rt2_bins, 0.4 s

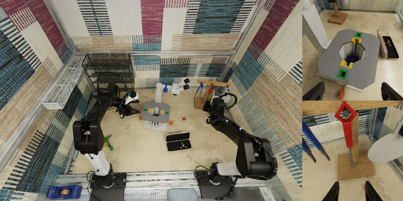R 425 -361 186, 87 -27 -42, -33 -94 -6, 38. L 374 135 229, 9 -87 -49, -99 -11 -1, 80. Camera -112 56 884, 63 -1 -77, -3 -100 -1

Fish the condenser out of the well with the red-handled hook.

0 135 122 132 118 116 137 151 128 128 128 128 128 128 35
